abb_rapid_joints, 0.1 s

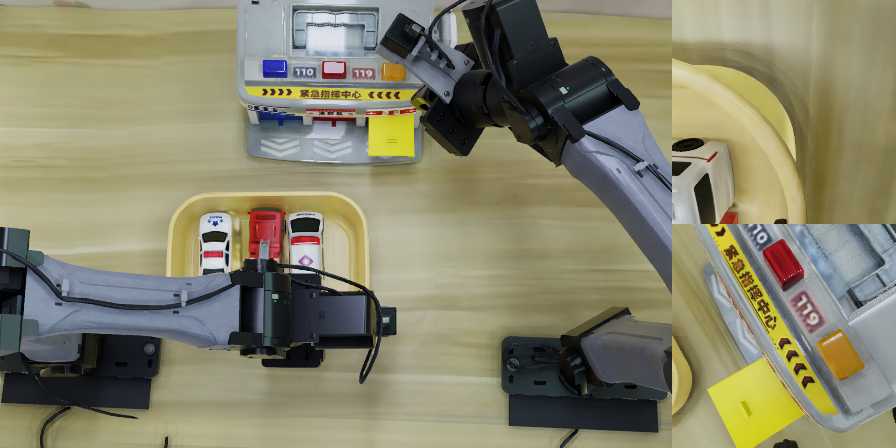R joints 31 79 68 -47 -16 -25, 269 -89 185, 28 50 -82, 87 -49 -1, 0. L joints -87 88 54 -48 -7 1, 39 33 53, 13 -12 -98, -99 -4 -13, 3. Camera -87 -10 1053, 24 1 -97, 4 -100 0
T_ROB_R: MoveAbsJ [30.8,78.7,67.7,-47.2,-16.1,-25.2], vmax, fine, tool0;
T_ROB_R: g_MoveTo 0.0;
T_ROB_L: MoveAbsJ [-87.3,87.7,54.0,-48.2,-6.6,1.1], vmax, fine, tool0;
T_ROB_L: g_MoveTo 3.2;

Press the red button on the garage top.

T_ROB_R: MoveAbsJ [33.0,84.3,73.2,-48.8,-14.9,-25.7], vmax, fine, tool0;
T_ROB_L: MoveAbsJ [-93.3,93.2,59.5,-47.1,-6.0,-5.4], vmax, fine, tool0;
T_ROB_L: g_MoveTo 0.0;
